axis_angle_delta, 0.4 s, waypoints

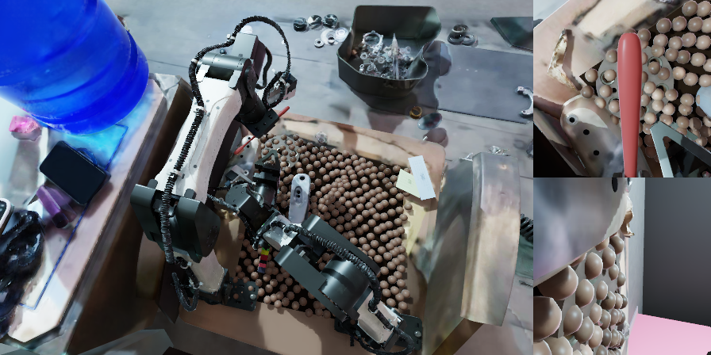R 355 121 52, 96 -4 -29, 29 -3 96, 93. L 402 142 186, 17 -15 -97, -64 -77 1, 10. Camera 87 17 776, 30 15 -94, 19 -98 -10

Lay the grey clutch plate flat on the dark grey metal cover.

right position: 1.2 -1.0 -0.6; rotation: -0.72 0.69 0.02 2.2; gripper: 9.4
left position: 0.0 0.0 0.0; rotation: 0.35 -0.75 0.57 0.3; gripper: 0.0
